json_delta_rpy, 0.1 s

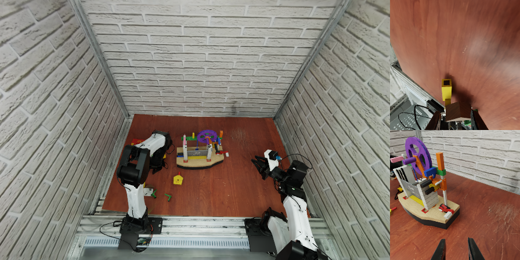R 266 -257 209, 74 63 -22, 65 -76 0, 25. L 253 298 69, -37 43 -82, 19 -84 -52, 34. Camera -107 56 915, 62 -1 -79, 1 -100 2

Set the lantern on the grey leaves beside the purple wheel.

{"left": {"position": {"x": -4.0, "y": 2.4, "z": -4.2}, "rotation": {"roll": 0.0, "pitch": 0.4, "yaw": 0.1}}}
